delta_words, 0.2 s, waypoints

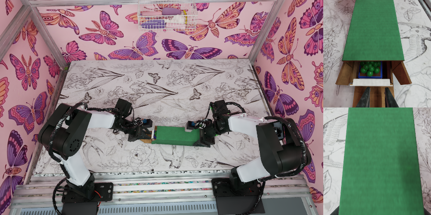R 154 847 383, -59 81 5, 7 -2 100, 67. L -61 847 393, 77 63 -7, -9 0 -100, 20. Camera 877, 0 84 54, 100 0 0

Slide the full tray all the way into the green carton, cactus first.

R close 4 L right 21 down 3 away 5 tipaway 1 ccw 1 tipleft 1 close 1
